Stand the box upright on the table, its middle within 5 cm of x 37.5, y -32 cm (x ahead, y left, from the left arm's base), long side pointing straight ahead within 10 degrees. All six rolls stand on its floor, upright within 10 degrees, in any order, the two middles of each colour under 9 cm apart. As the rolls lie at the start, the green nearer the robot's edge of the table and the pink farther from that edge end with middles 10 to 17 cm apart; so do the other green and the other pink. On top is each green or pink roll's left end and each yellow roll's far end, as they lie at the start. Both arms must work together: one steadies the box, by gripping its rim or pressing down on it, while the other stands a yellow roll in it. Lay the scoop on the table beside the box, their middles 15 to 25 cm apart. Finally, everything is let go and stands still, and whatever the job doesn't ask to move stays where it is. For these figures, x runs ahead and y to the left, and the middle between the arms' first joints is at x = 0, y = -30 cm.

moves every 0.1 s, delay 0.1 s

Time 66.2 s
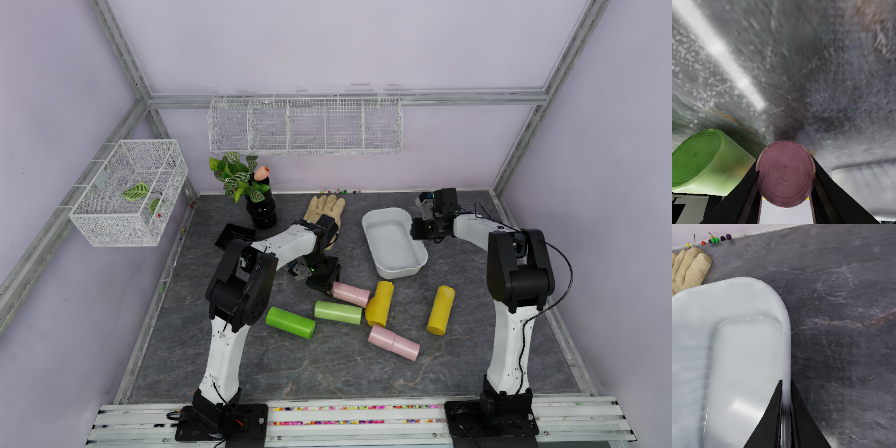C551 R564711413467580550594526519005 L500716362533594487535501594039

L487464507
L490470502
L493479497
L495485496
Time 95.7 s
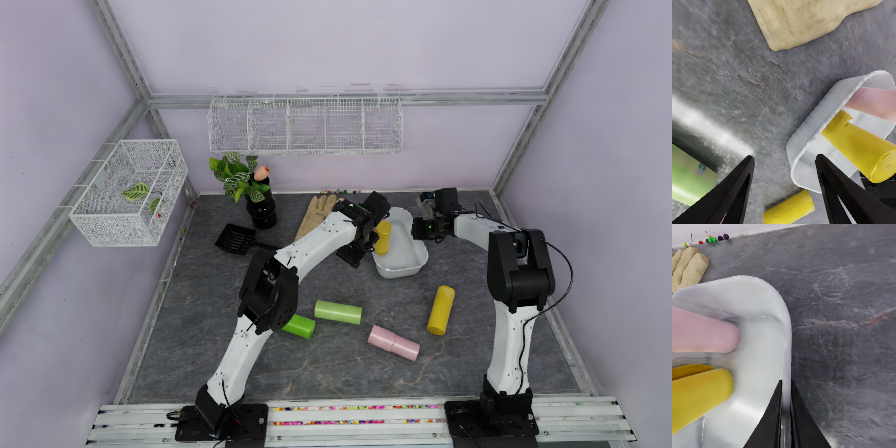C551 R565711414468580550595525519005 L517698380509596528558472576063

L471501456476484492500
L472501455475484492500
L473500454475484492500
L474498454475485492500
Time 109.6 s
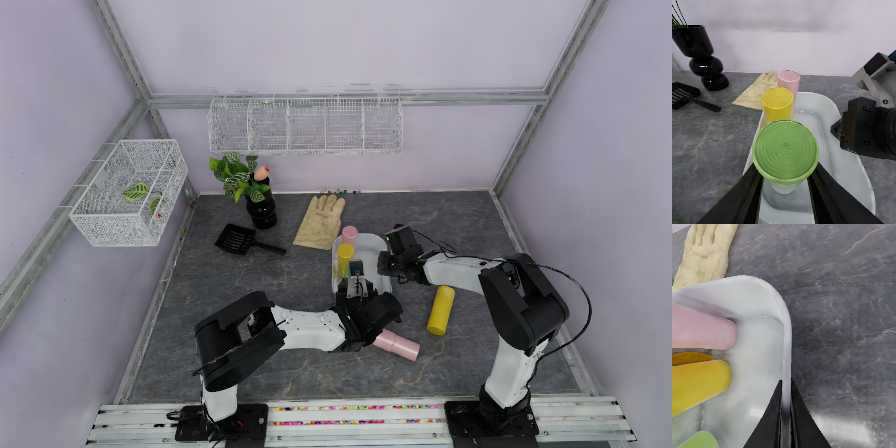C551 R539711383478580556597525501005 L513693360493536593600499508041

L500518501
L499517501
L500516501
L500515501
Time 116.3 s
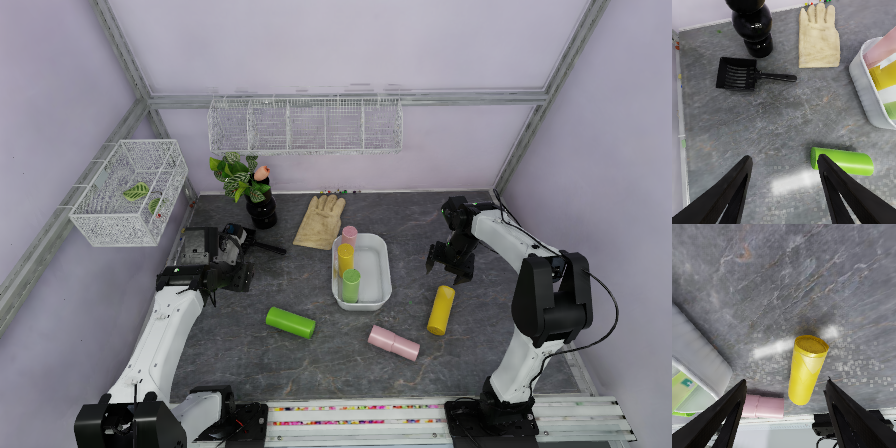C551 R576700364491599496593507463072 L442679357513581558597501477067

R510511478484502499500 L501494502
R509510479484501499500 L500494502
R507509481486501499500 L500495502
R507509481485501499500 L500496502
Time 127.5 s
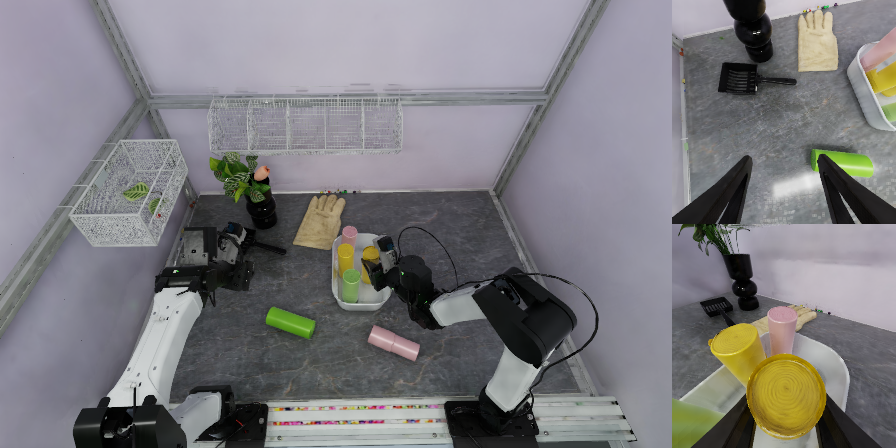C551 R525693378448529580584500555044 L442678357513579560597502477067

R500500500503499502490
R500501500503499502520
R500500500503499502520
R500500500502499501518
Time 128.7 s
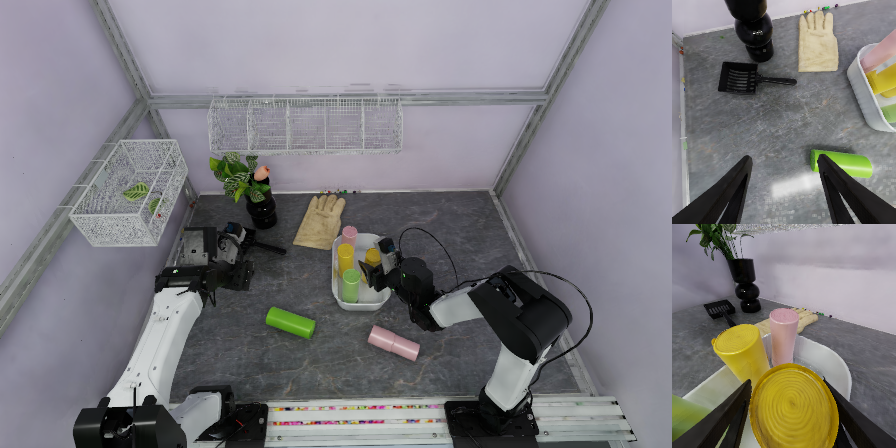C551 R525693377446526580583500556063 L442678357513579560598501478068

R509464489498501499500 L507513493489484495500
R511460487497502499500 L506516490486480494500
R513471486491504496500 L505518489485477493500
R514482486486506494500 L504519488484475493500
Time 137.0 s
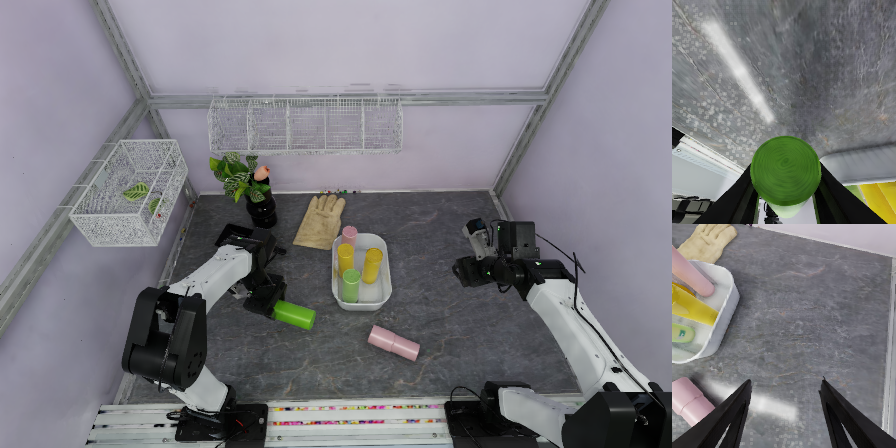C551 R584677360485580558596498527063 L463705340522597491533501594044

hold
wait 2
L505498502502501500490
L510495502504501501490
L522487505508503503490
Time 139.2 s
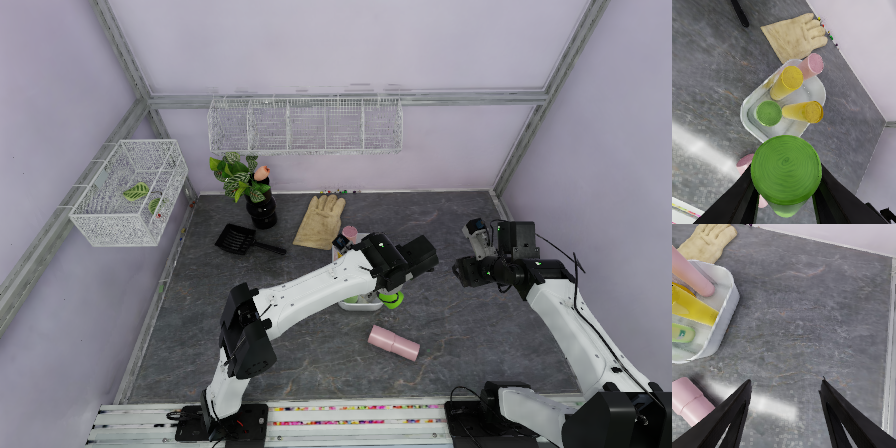C551 R584677360485580558596498527063 L520671350489581557570466563044

L504503522521506526490
L506502522521506526490
L506501521521507526490
L507500522521507526490
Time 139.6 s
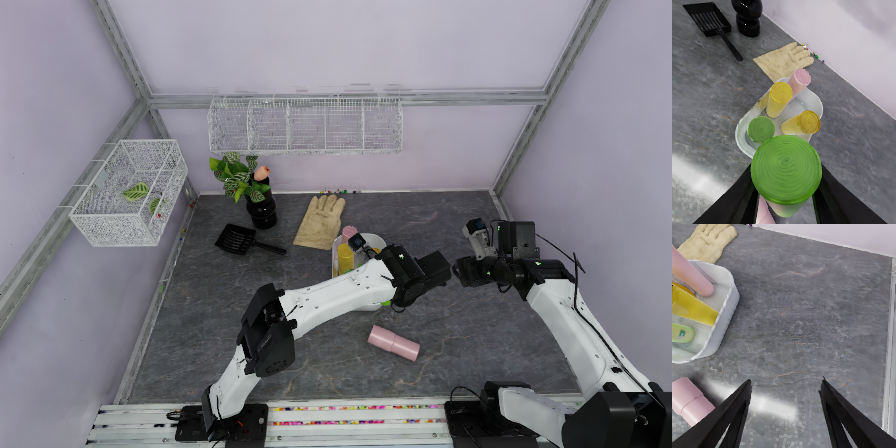C551 R584677360485580558596498527063 L522673355476568569580474553044

L507500521521507526490
L509500522522507525490
L511500521522507525490
L511506519521507523490
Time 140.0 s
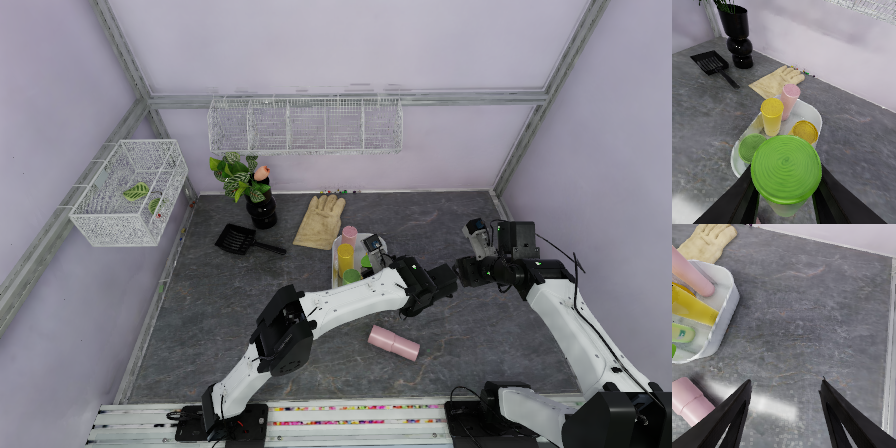C551 R584677360485580558596498527063 L524674359469551580589486544044

L509513516519506523490
L509525513517505518490
L511531512515503513490
L510532509512502508490
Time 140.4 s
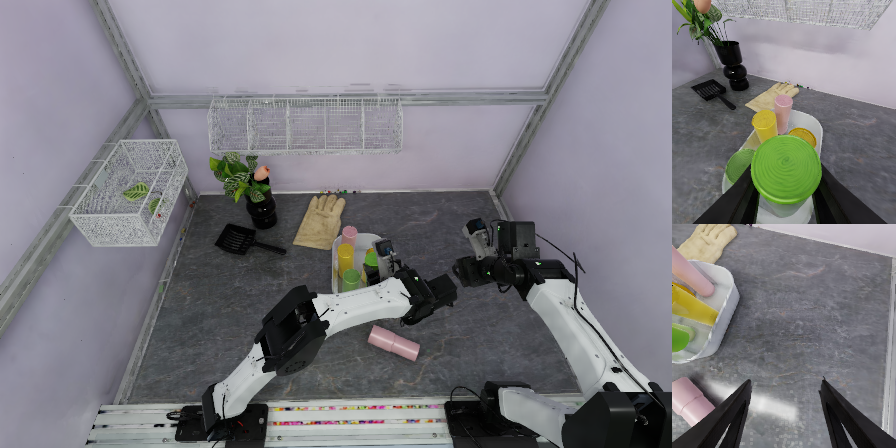C551 R584677360485580558596498527063 L525678363467535587593497537044

L509529507510501504490
L505525504509500503490
L504518503508500502490
L502517502507500503490
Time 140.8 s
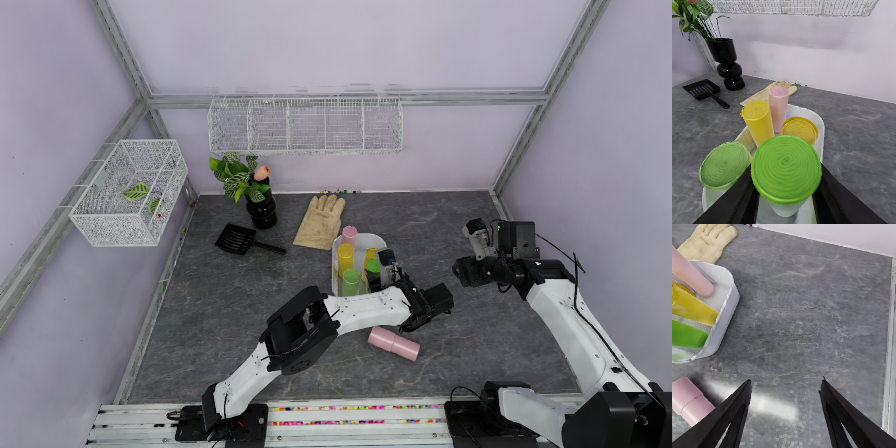C551 R584677360485580558596498527063 L527686365467531589593497535044

L500517501506500504490
L500517501506500505490
L499516501505500506490
L499514501505499506490
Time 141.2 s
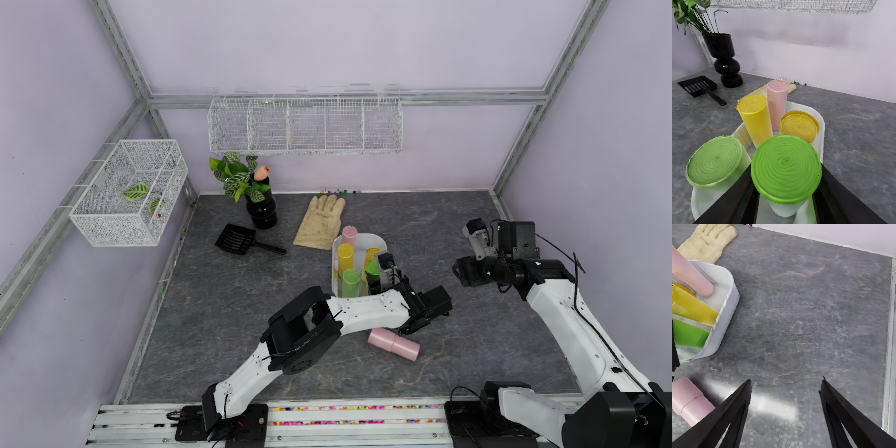C551 R584677360485580558596498527063 L527690365468531590594496535044

L498514500505499506490
L498515500505499506490
L498512500505499506490
L497509500505500506490
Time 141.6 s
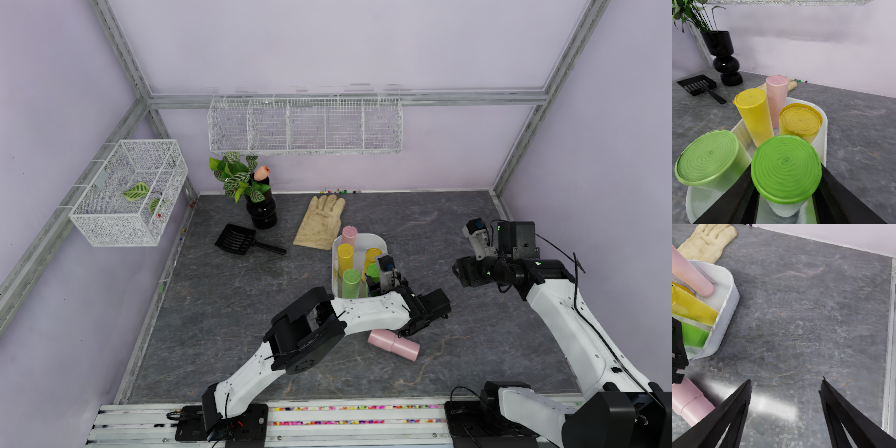C551 R584677360485580558596498527063 L527693365467531589594498535044

L497507500505500505490
L497506500506500505490
L498503500506499504490
L499502500506499504490
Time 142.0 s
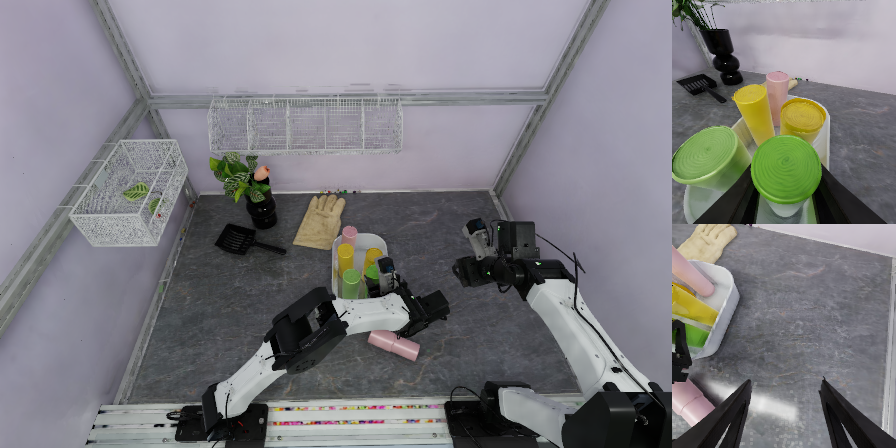C551 R584677360485580558596498527063 L527694365467530589594499535044

L499502500505499504490
L499503500503500503490
hold
L499502501
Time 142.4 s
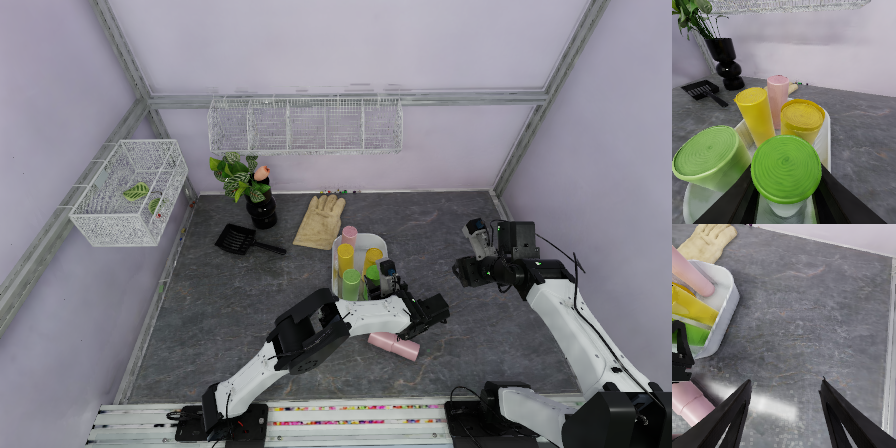C551 R584677360485580558596498527063 L527694365466525591594500535044

hold
hold
hold
hold
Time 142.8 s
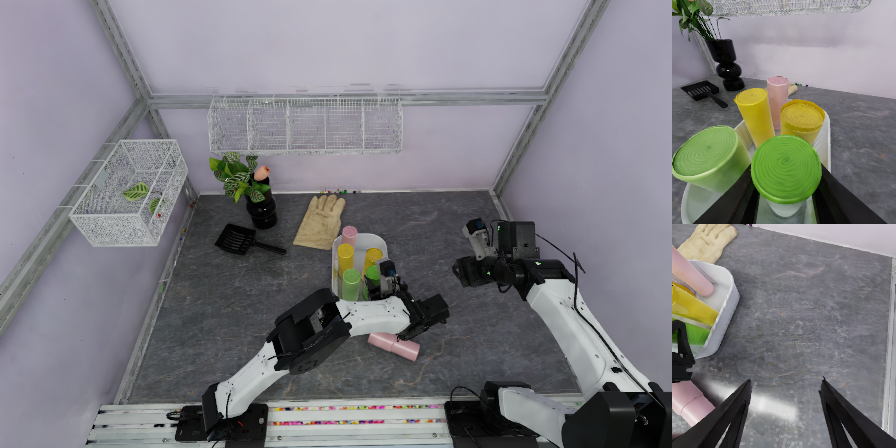C551 R584677360485580558596498527063 L527694365466524591594500535044

hold
L499501500499500500514
L499501499499500500512
L499501499499500500510
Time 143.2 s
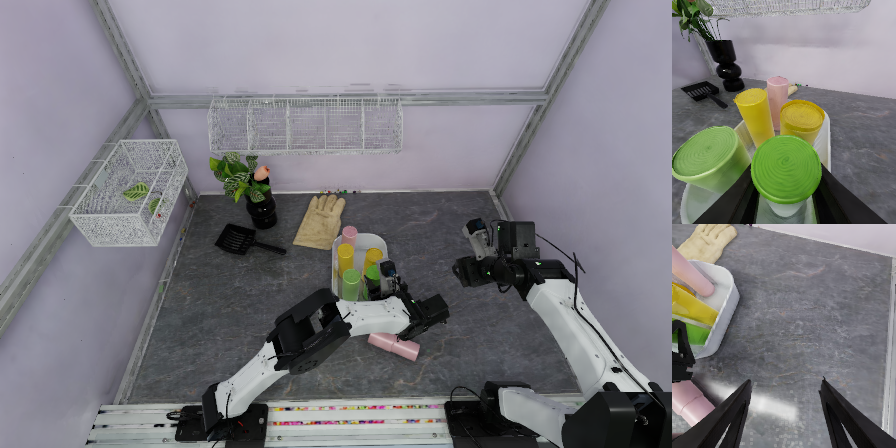C551 R584677360485580558596498527063 L527694365466524591594500535049

hold
hold
hold
L500497499
L500494499
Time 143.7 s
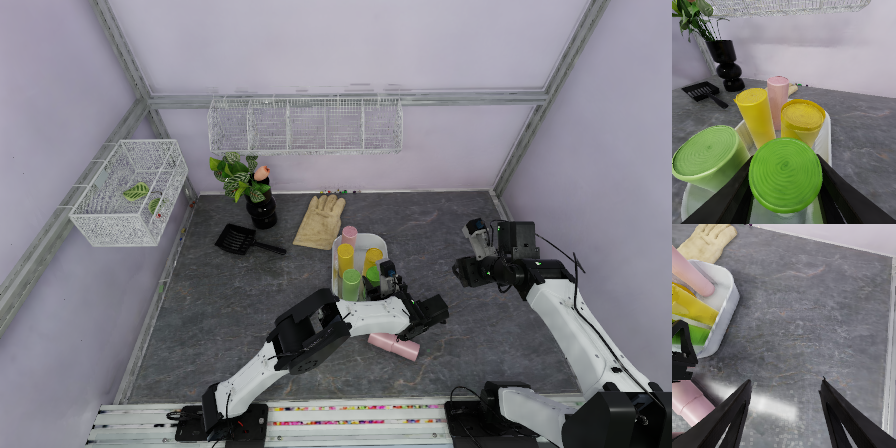C551 R584677360485580558596498527063 L527695365466524591594501535054

L500484499
L501473499
L500460499497500498500
L498450498496500496500
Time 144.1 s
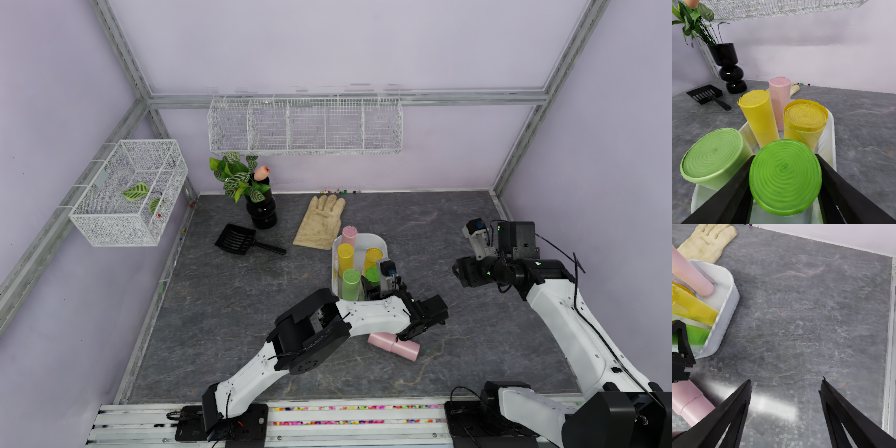C551 R584677360485580558596498527063 L526693364465524591594505535054

L492447498491500496500
L487450497487501496500
L481461496481502498500
L476472497476503500500
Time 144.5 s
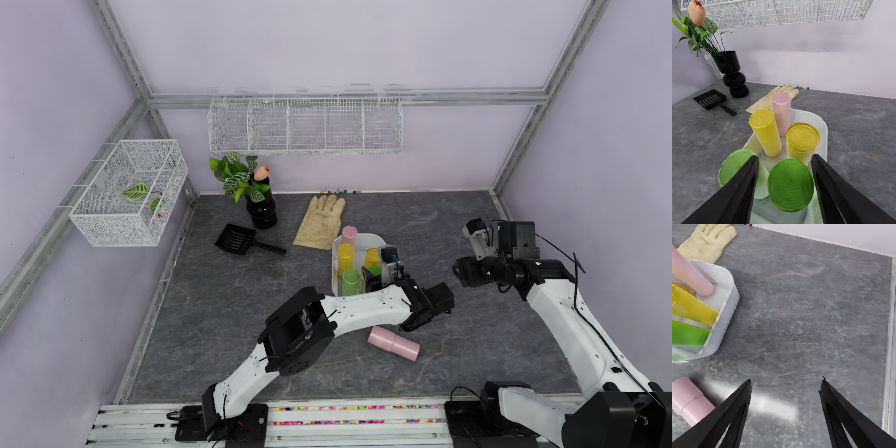C551 R584677360485580558596498527063 L525681363466531589594506534054

R497501497499499500500 L474479498474504500500
R494503494498498500500 L475481497473506499500
R486507486495494499500 L476481496473508497500
R479511479492491498500 L477480495473509496500
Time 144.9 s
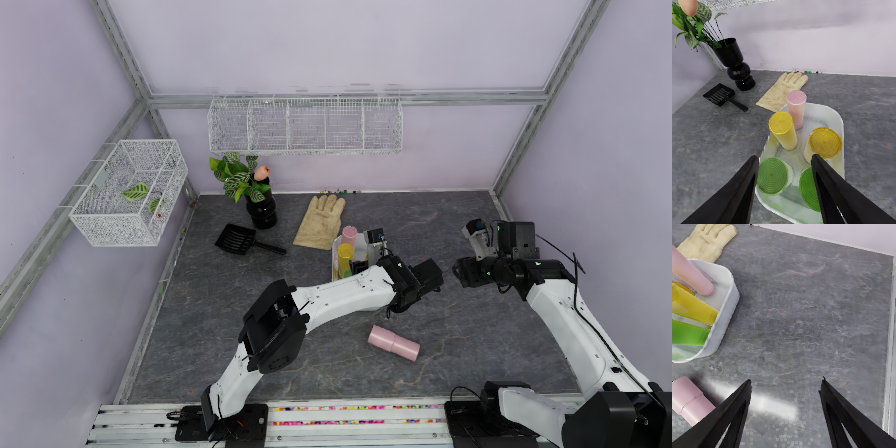C551 R583678359484580557596499528063 L516675364467551579594515530054

R472513472489488497500 L479481495475511495500
R471514468488487495500 L482483494476512494500
R477513471489489495500 L489485494481511494500
R478513470489489494500 L488486493483511493500
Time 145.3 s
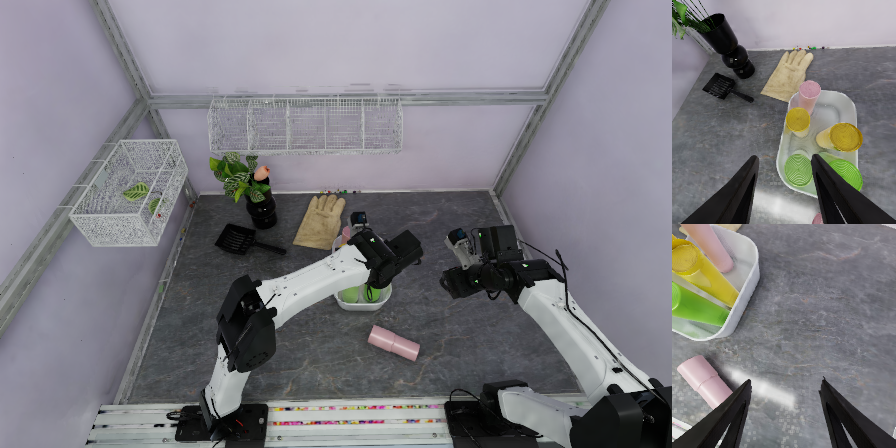C551 R574682352479586547591500541063 L508671364473569567596518520054

R478515468488489494500 L486486494484511492500
R479515470489490494500 L485486495487510492500
R478516469488490493500 L477489494488510492511
R477517469488489491500 L473495493489511492511
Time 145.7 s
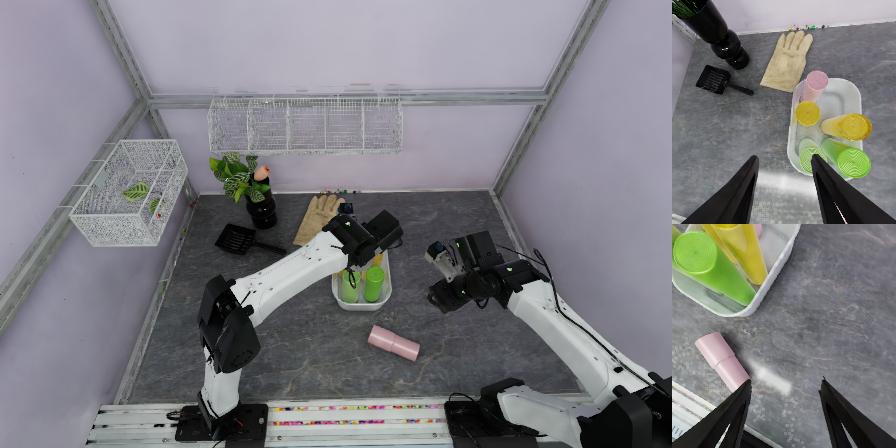C551 R565686344478591535584500554063 L501669363481580557598516510056

R480515473489491492500 L476497494491510492506
R482513477490491492500 L476497497494510490500
R482511481491492491500 L477497498497510489500
R479510482492491491500 L474500499498510489500
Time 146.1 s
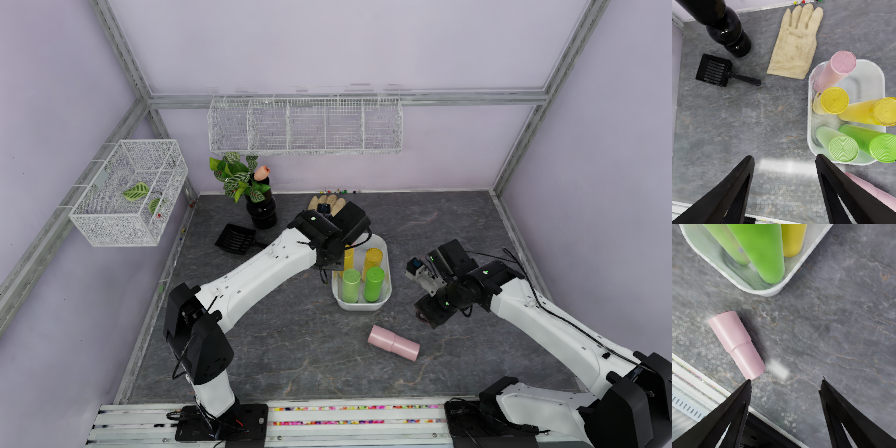C551 R557691335482596522576500565063 L489670360485587547599515503063

R478507488493490491500 L473498501501510489500
R478504492495491492500 L474497503503510489500
R478503495495490491500 L473498503504511489500
R477504495495490491500 L473497505506512489500
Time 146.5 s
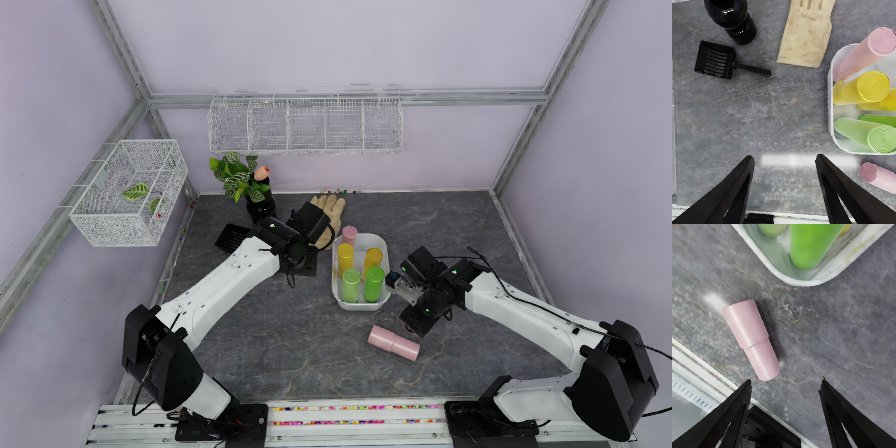C551 R549696330488599511567500574063 L474674358492590543599510498063

R478505496495489490500 L474497505508512490500
R478506496495489490500 L474496506510513490500
R479506496495488490500 L475496508512514491500
R480505496495488490500 L475494509513514493500
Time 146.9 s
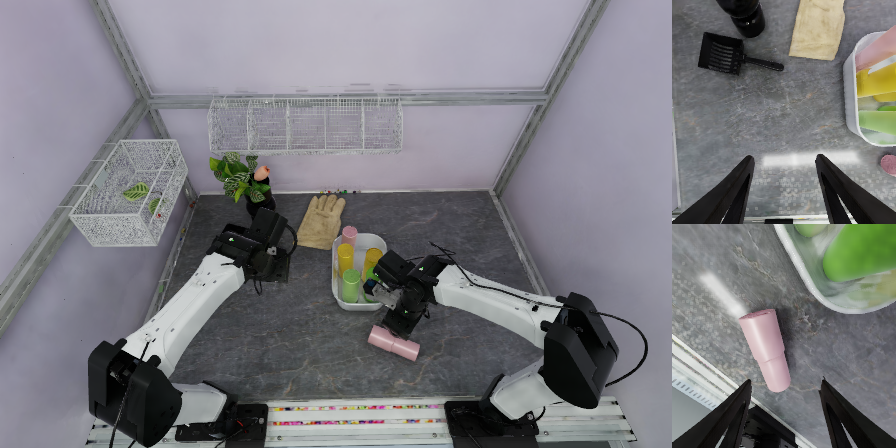C551 R540700329496600504557499582063 L460677355499590544600505494063

R483504496495488490500 L480493510514514494500
R489501497496491492500 L490490512513513494500
R493500496497492492500 L494489512513512495500
R495499496497493493500 L496488513513511495500
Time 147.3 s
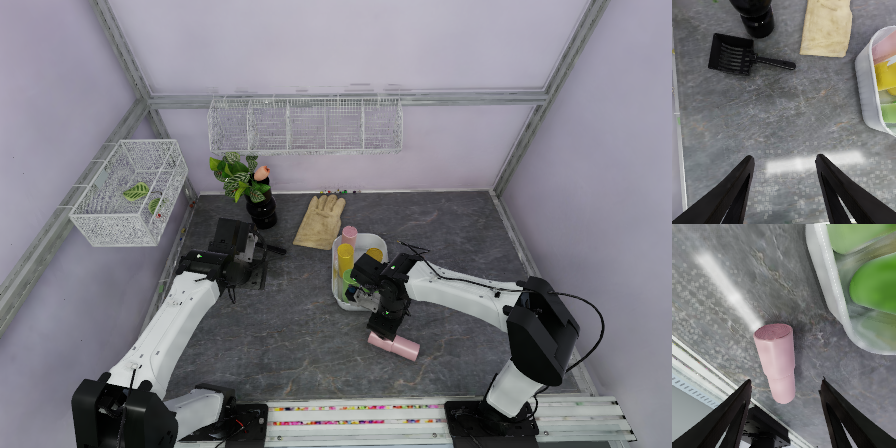C551 R534703329503600500549499587063 L449680354504588548599503488063

R495500496497493493500 L495489512512510496500
R496500496497493494500 L496488511512508496500
R498499496497494494500 L499487512512508496500
R499498496498495495500 L501487511511507497500
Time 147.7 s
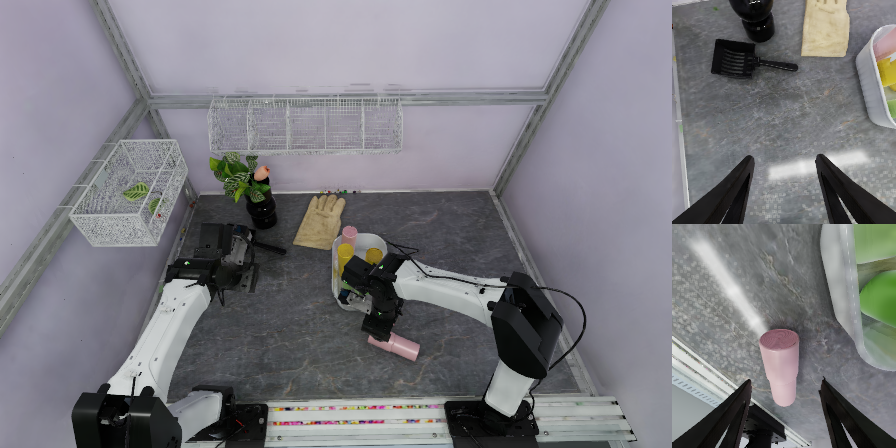C551 R531704329507600498544499590063 L444681354507586551599502483063

R499497497498495495500 L501486511511506497500
R499498496498495495500 L500486511511506497500
R498498497498495495500 L498487511511505497500
R499498496498496495500 L499487511510505497500
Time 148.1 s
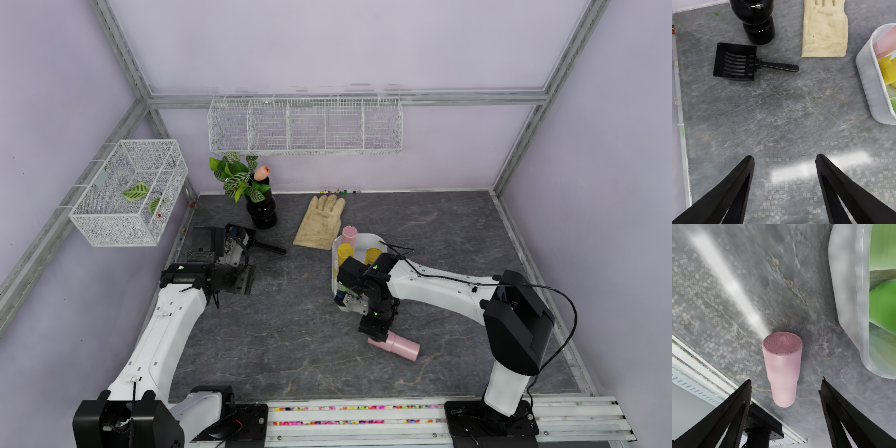C551 R529705328509600498541499591063 L442681354509585553598502481063

R501497497498497495500 L503486511510505497500
R503497497499497496500 L506486511509505497500
R504497497499497496500 L507486511509504497500
R504497497499498496500 L506486511509504497500
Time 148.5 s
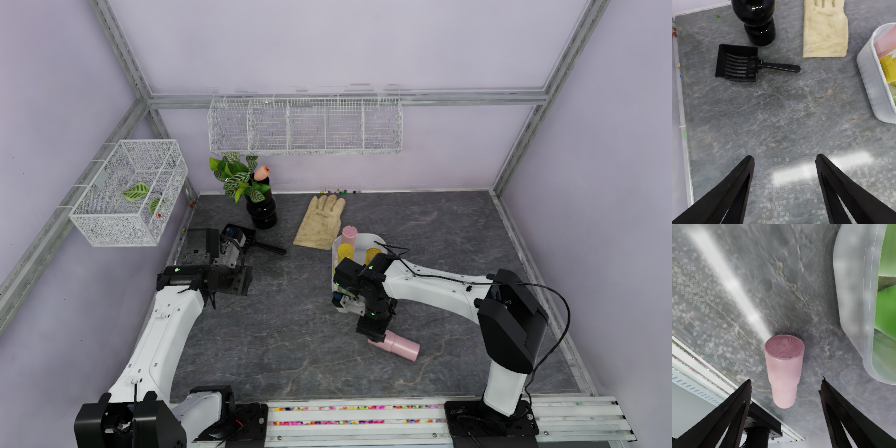C551 R528705328510599497540498592063 L441681354509584554598502479063

R503497496499498497500 L506486511509503497500
R503497497499498497500 L505487509507503497500
R502498498 L503491507505502498500
R502499499 L501495504
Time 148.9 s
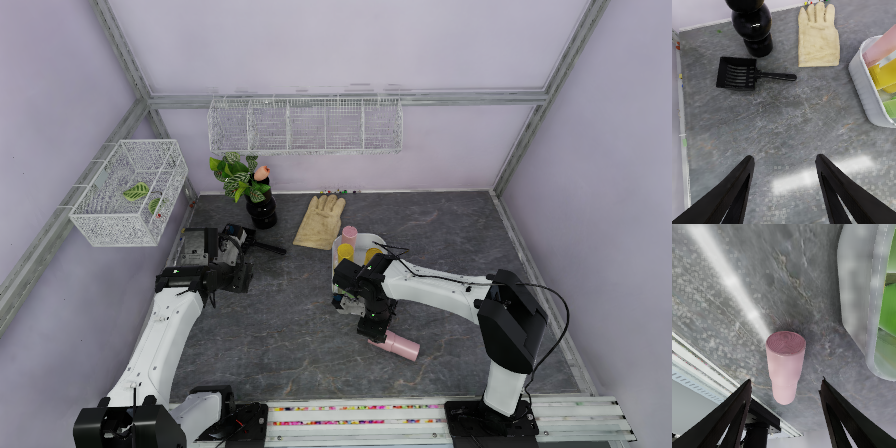C551 R529704328512599497538498592063 L442679356513580558597501477063

L501497502
hold
hold
hold
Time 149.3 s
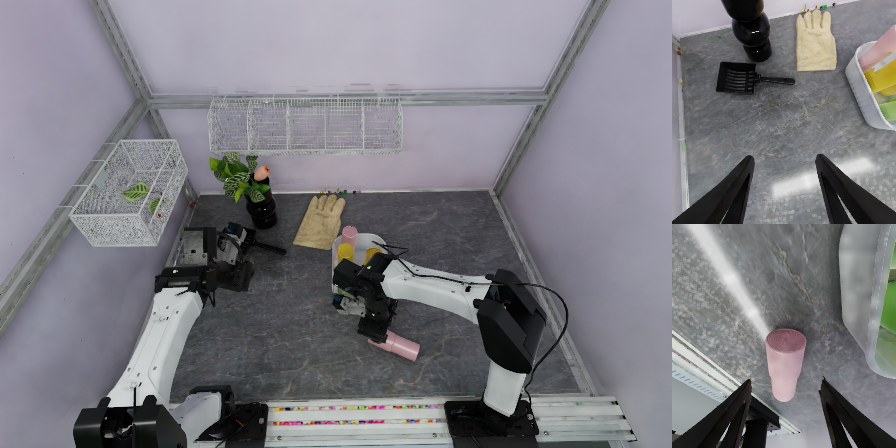C551 R530704327513599497538498593063 L443678357514579559597501476063

R496505503501501502500
R493511505502501504500
R493524506502501504500
R495536505502502504500
R499540502500502502500
R501538502500502501500
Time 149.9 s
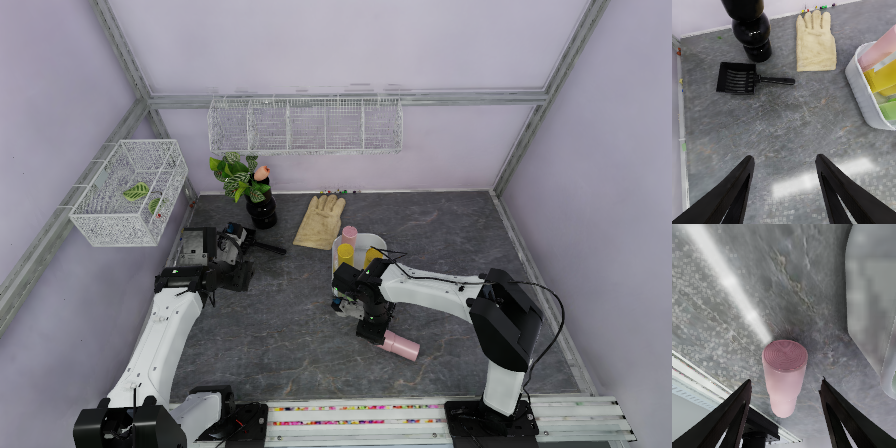C551 R529711328512599497538498593063 L443678357514579559597501476063

R500526502
R501517501500502501500
R501509501
R502507501
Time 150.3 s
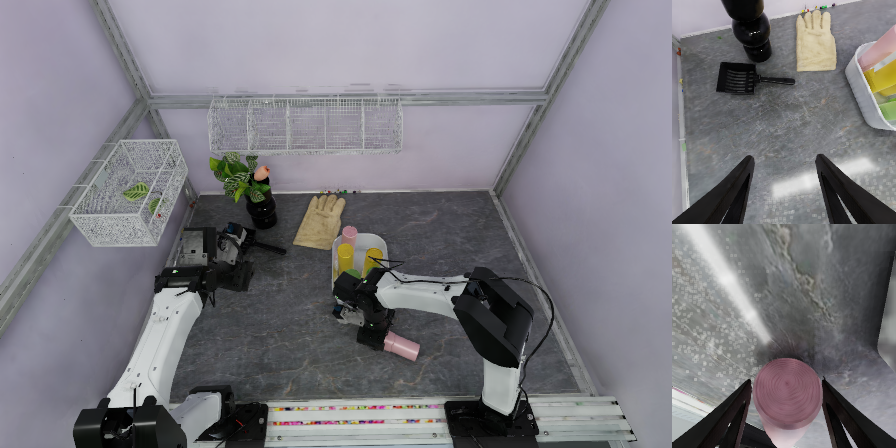C551 R530718327513599497538498593063 L443678357514579559597501476063

R502505500
R502505500
R503505500500502500460
R503505500500502500460
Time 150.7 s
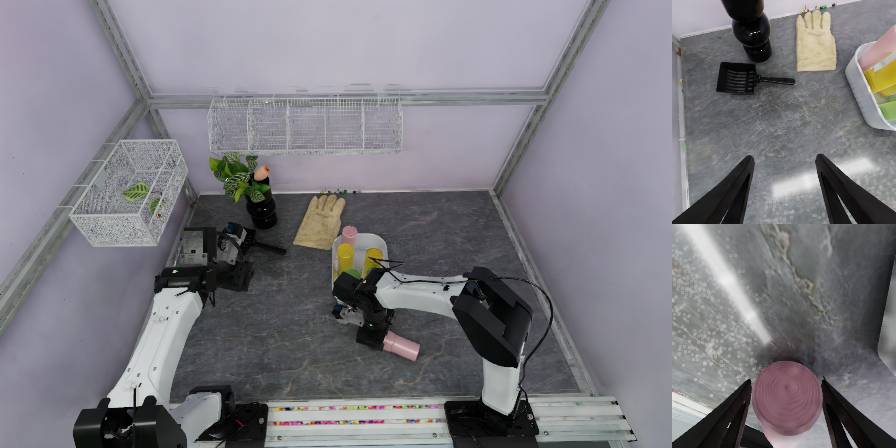C551 R529718328513599497538498593055 L443678357514579559597501476063

R502504499499501500460
R502503499499501500460
R502503499499501500460
R502503499500501500460
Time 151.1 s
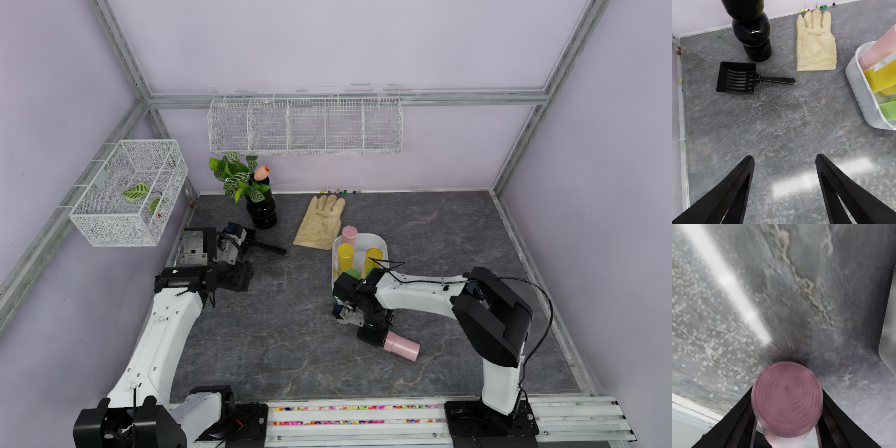C551 R529718328513599497538498593044 L443678357514579559597501476063

R502496499
R502489499
R503473499
R503457499
R501451499
R499450502
R501462500
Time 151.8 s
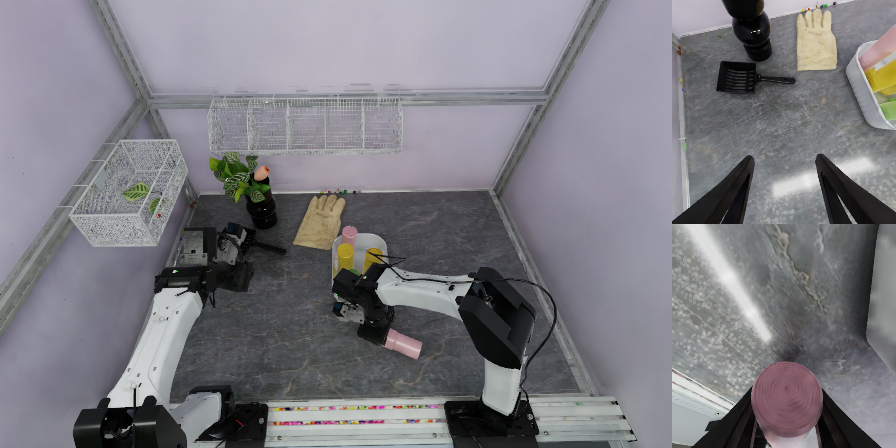C551 R530713327514599496538498593044 L442678357514579559597501476063

R503474498
R503480498
R500481500
R499482501
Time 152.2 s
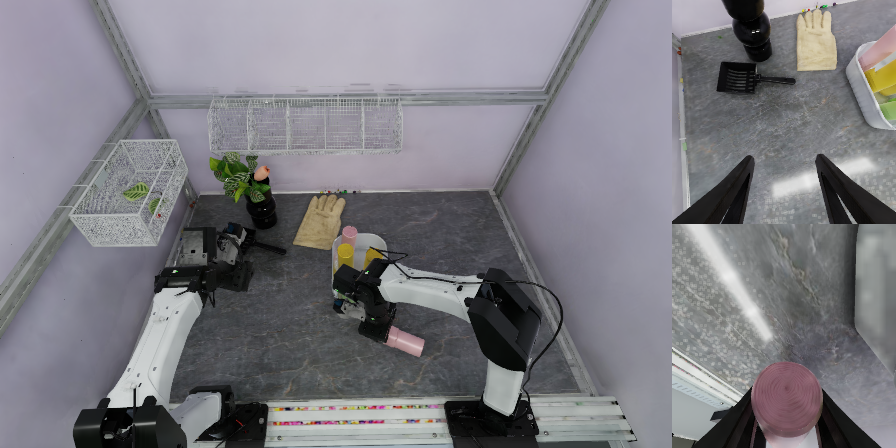C551 R530709327515599496538498592044 L442678357514579559597501476063

R498482502
R498483502502500503490
R499488502
R500494500
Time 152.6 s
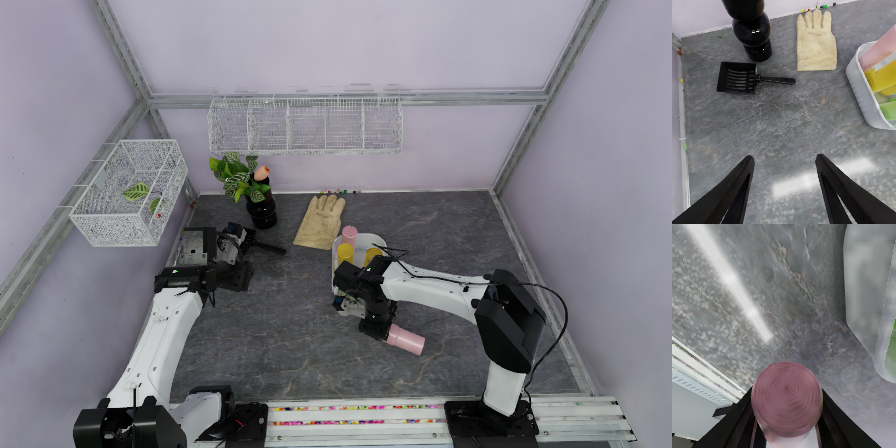C551 R530705327513599497538498592044 L442678357514579559597501476063

hold
hold
R499502501
R499502501
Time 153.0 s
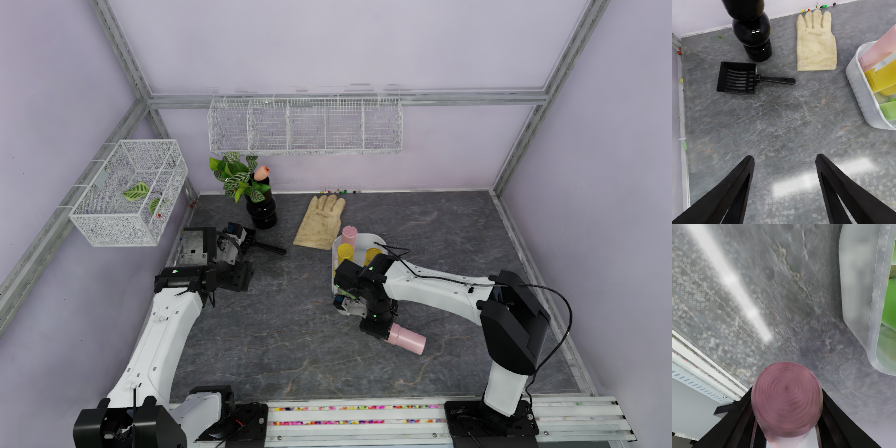C551 R530704327513599497538498592044 L442678357514579559597501476063

R499502501
R499502501
R499502501
R499502501
R499502501
hold
R499497504500500502490
R499492507501499503490
R498480514503498507490
R497469520505496512490
R496453527508494517490
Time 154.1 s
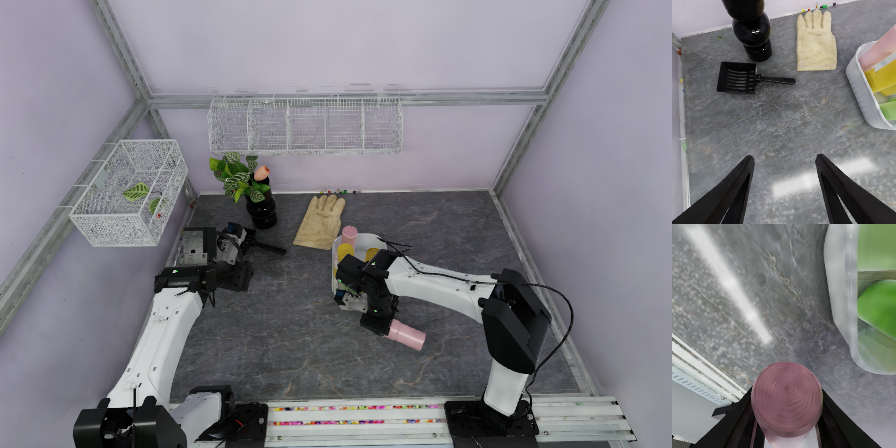C551 R530702330510599499539497592044 L442678357514579559597501476063

R495442532510492521490
R493436535511490524490
R493436534511489524490
R493438532511488523490
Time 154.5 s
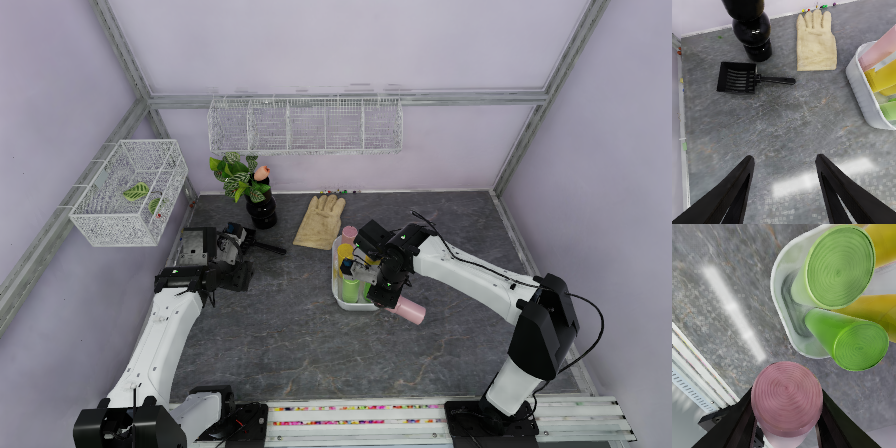C551 R529685343489599510538495593044 L442678357514579559597501476063

R491438531511487524490
R489436530511486525490
R488434530512486525490
R487434530512486526490
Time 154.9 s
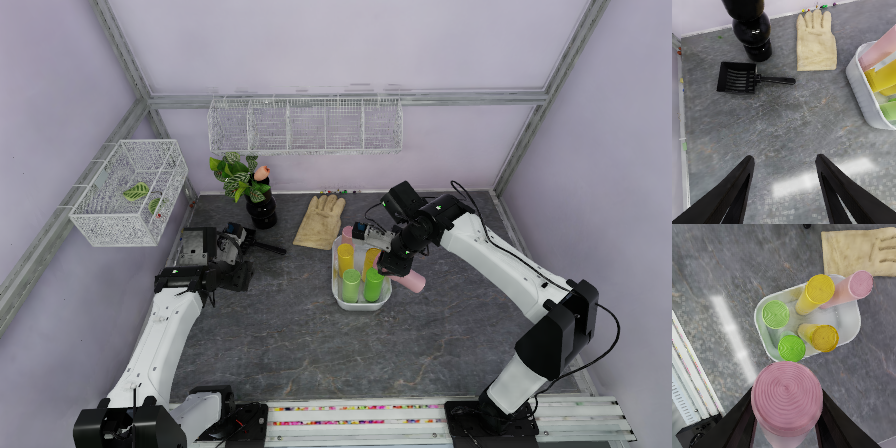C551 R530667356467592519533492594044 L442678357514579559597501476063

R485438530511485526490
R484454530508485526490
R483467530506485526490
R483483528504485527490
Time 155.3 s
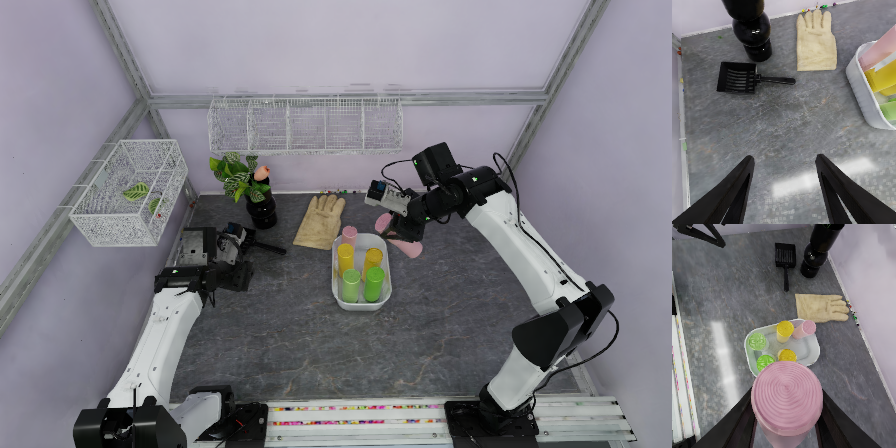C551 R529648367444579527528488595044 L442678357514579559597501476063

R481489529504484529490
R480495530505484531490
R481502529504484531490
R481507529503484532490
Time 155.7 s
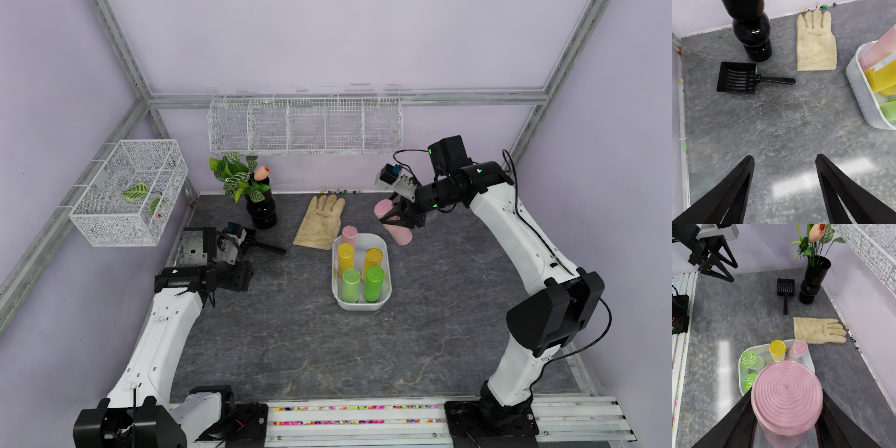C551 R529647377426563522523494597044 L442678357514579559597501476063

R482505530504484532490
R484503528505484533490
R485502526505484532490
R487507521505485529490
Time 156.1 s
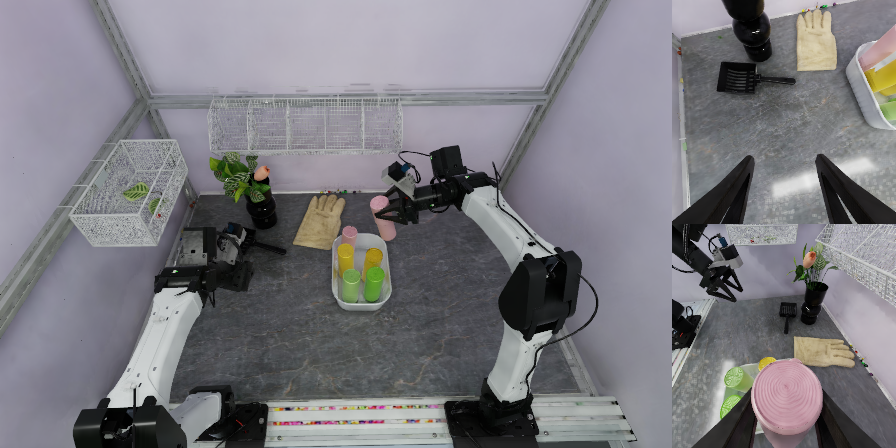C551 R526653387410542514515500599044 L442678357514579559597501476063

R489511517505487526490
R491518511506489521490
R493522507508490517490
R494527505509492512490
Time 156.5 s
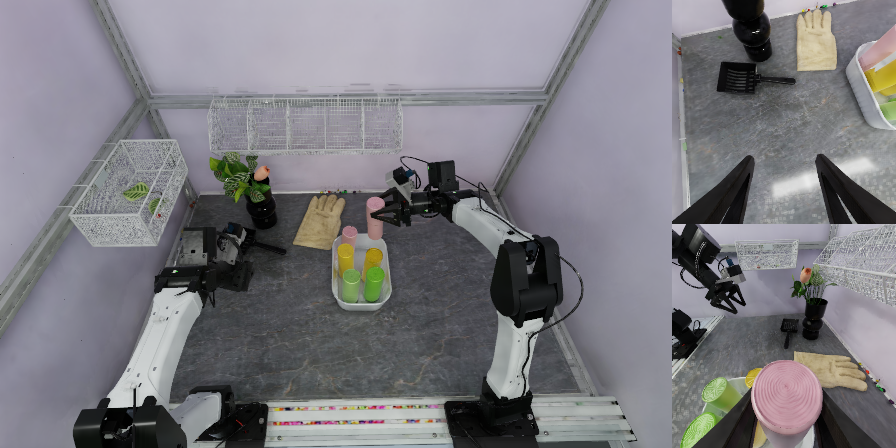C551 R524661393403523508509503600044 L442678357514579559597501476063

R496532502510493509490
R497523500509494506490
R497527498506495505490
R498529498505496504490
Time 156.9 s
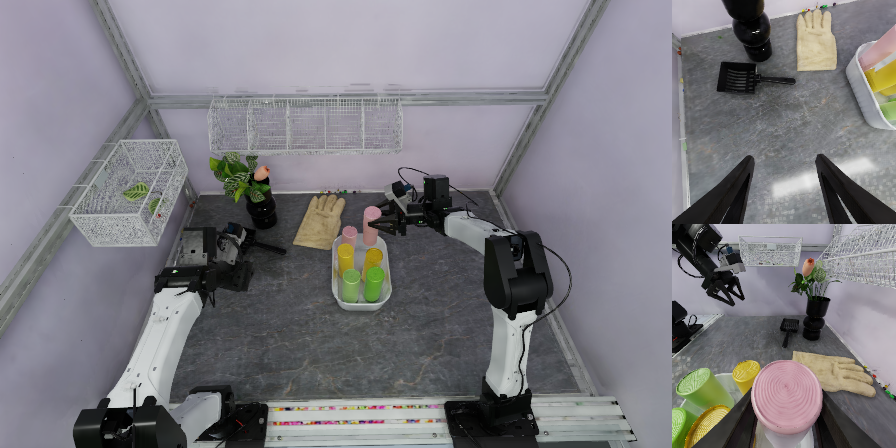C551 R524672395402517506506499600044 L442678357514579559597501476063

R498529496504496504490
R498531496502496503490
R498528495501496503490
R499524495502496503490
